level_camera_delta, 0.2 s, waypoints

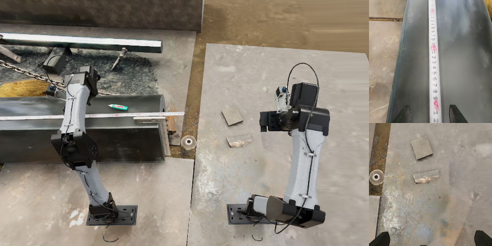R 309 678 389, 0 88 47, 100 0 1, 92. L -512 743 494, -76 65 -6, -1 8 100, 44. Camera 1091, -2 87 50, 100 3 0

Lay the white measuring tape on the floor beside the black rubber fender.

L500500500501500500499
